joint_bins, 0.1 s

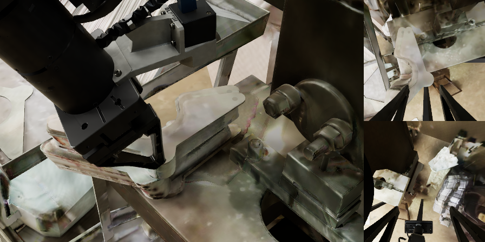R joints -12 78 99 -84 -6 -11, 279 -352 303, 47 1 -88, 1 -100 -1, 93. L joints -32 71 48 -39 3 5, 248 147 110, 38 -29 -88, -60 -80 0, 57. Camera -26 -47 460, 62 34 -70, 49 -87 0

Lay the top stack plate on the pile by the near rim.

128 128 128 128 128 128 255 128 129 128 129 128 127 156
